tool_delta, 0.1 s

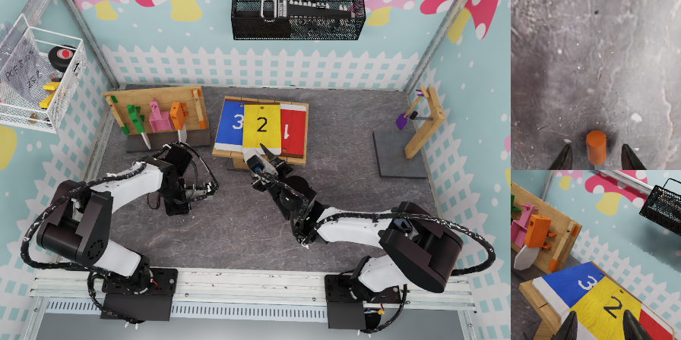R 5 688 435, -47 -1 88, 78 -47 41, 37. L -222 898 366, 7 100 2, 26 0 -97, 38. Camera 922, 0 87 48, 100 0 0

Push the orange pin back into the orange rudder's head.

R500500500500500500500 L501502509500501499501
